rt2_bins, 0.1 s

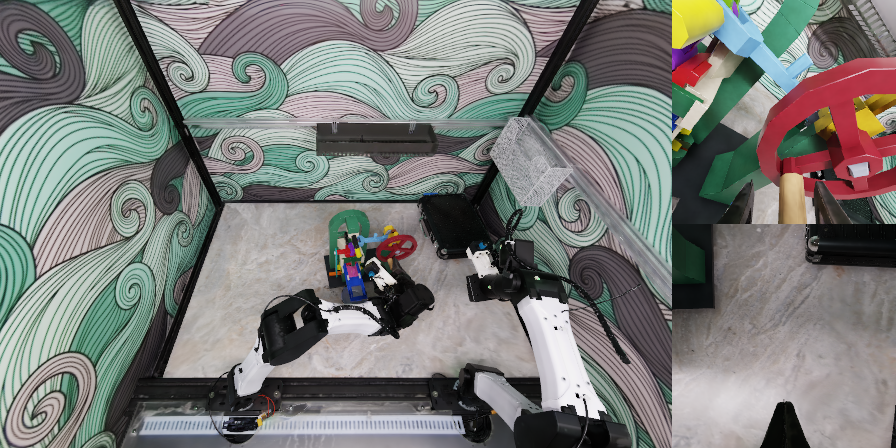R 235 -321 191, 46 6 -88, 14 -99 0, 0. L 317 -109 165, 98 1 -18, 13 -71 69, 41. Camera -126 57 887, 64 0 -76, 0 -100 0

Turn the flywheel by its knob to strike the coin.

0 128 128 128 128 128 128 255 128 128 128 128 128 127 139
